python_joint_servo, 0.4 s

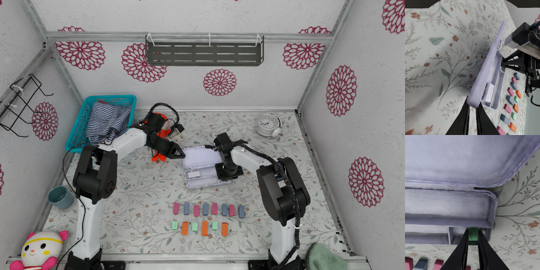R joints 23 113 75 -47 0 12, 347 -159 19, 12 3 -99, 20 -98 0, 16. L joints -19 131 101 -41 44 12, 431 32 63, 1 -72 -69, -64 -53 55, 11. Camera -111 -50 875, 63 -1 -78, -1 -100 0
right.servo_j([0.406, 1.968, 1.316, -0.820, -0.004, 0.207])
right.gripper.move(0.016)
left.servo_j([-0.334, 2.286, 1.759, -0.713, 0.764, 0.209])
left.gripper.move(0.011)

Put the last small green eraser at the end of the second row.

right.servo_j([0.407, 1.882, 1.398, -0.969, -0.011, 0.225])
right.gripper.move(0.001)
left.gripper.move(0.006)
